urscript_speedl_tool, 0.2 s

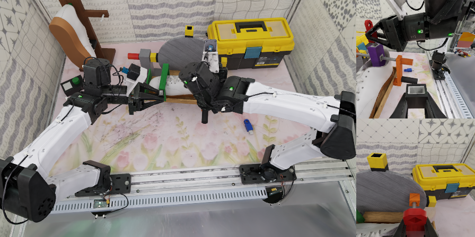R 92 530 494, 13 25 96, 99 -8 -11, 22. L -69 551 377, 99 15 3, 5 -8 -100, 22. Camera 833, -2 88 48, 100 2 0

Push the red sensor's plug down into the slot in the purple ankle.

speedl(in_tool([-0.005, -0.001, 0.001, 0.01, 0.00, -0.02]), a=5) # right
rq_move(255) # right
speedl(in_tool([0.000, 0.000, 0.000, 0.00, 0.00, 0.00]), a=5) # left
rq_move(255) # left
